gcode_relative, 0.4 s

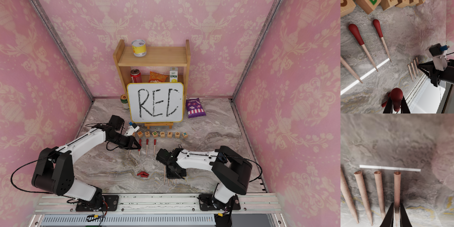R 128 -91 13, 0 0 -100, 5 -100 0, 9. L 252 115 112, -2 -70 -72, -30 -68 67, 11. Camera -122 -64 874, 63 0 -78, -1 -100 -1

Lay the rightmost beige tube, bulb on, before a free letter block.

T1 G91 G1 X0.0 Y-0.4 Z4.5 A-0.2 B0.0 C-0.3 S0.9
T2 G91 G1 X0.0 Y-0.4 Z0.5 A0.0 B0.0 C0.0 S7.6
